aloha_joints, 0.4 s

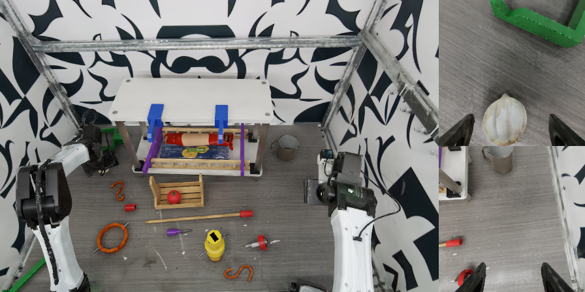R joints -17 62 64 -58 -6 -10, 269 -367 220, 56 -7 -83, -10 -99 2, 62. L joints 5 123 91 -34 -9 -22, 492 384 30, 36 21 -91, 50 -87 0, 81. Camera -110 -83 889, 63 0 -77, -1 -100 -1
[0.093, 2.149, 1.581, -0.592, -0.154, -0.376, 0.87, -0.305, 1.082, 1.114, -1.007, -0.099, -0.170, 0.66]

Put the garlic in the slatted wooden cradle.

[0.100, 2.151, 1.581, -0.592, -0.154, -0.376, 0.87, -0.310, 1.069, 1.111, -0.996, -0.121, -0.178, 0.67]
